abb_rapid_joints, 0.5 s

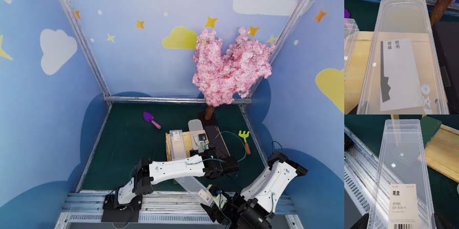R joints 135 53 39 -70 50 88, -2 -121 153, 50 59 -64, 72 -69 -7, 71. L joints -80 121 123 -83 -52 -87, 202 -95 243, 80 3 -60, 13 -98 12, 75. Camera -123 57 899, 64 -1 -77, 1 -100 2
T_ROB_R: MoveAbsJ [135.0,52.8,38.6,-70.1,50.4,88.0], vmax, fine, tool0;
T_ROB_R: g_MoveTo 71.4;
T_ROB_L: MoveAbsJ [-80.3,121.1,122.9,-82.8,-52.0,-86.8], vmax, fine, tool0;
T_ROB_L: g_MoveTo 75.4;

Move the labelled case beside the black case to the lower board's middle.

T_ROB_R: MoveAbsJ [122.8,61.4,32.2,-60.5,53.3,91.7], vmax, fine, tool0;
T_ROB_R: g_MoveTo 57.2;
T_ROB_L: MoveAbsJ [-80.2,120.6,120.1,-82.5,-51.2,-86.2], vmax, fine, tool0;
T_ROB_L: g_MoveTo 63.4;
